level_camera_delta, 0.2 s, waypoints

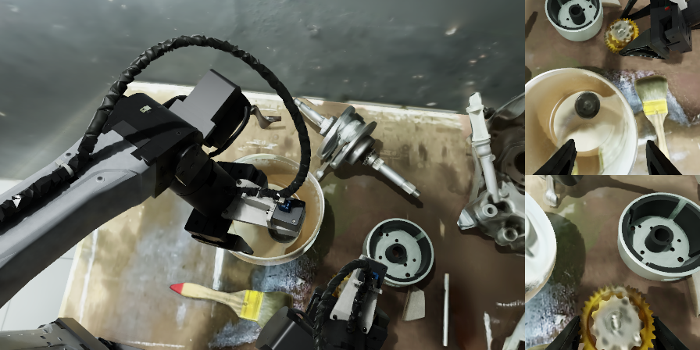R 127 650 55, 26 74 63, 92 1 -38, 64. L -11 560 140, 48 85 -22, -37 -3 -93, 63. Camera 700, 0 93 36, 100 0 0

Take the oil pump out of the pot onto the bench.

R491492505503499504459 L524505529504501503501
